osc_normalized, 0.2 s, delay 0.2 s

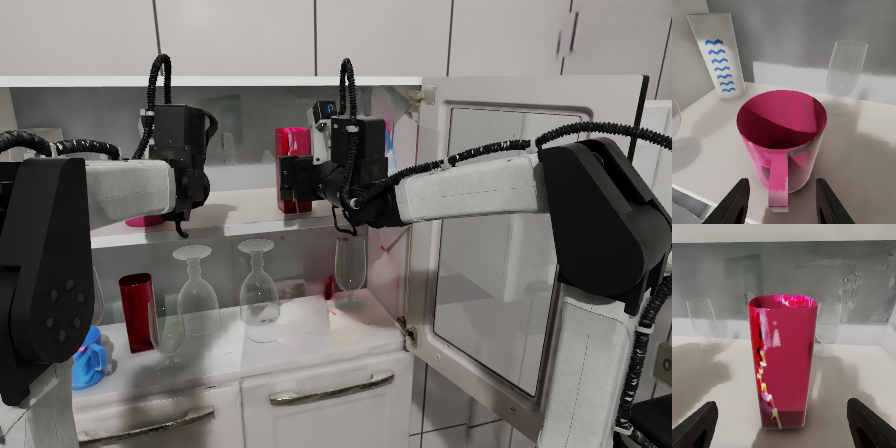R 474 -57 383, 99 16 0, 16 -99 0, 89. L 487 192 358, 92 33 -21, 34 -94 -1, 46. Camera -268 93 528, 92 -25 -31, -26 -97 0

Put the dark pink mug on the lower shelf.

[-0.003, -0.003, 0.009, 0.006, -0.003, -0.001, -0.88, 0.000, -0.001, 0.005, -0.002, -0.007, 0.001, 0.12]
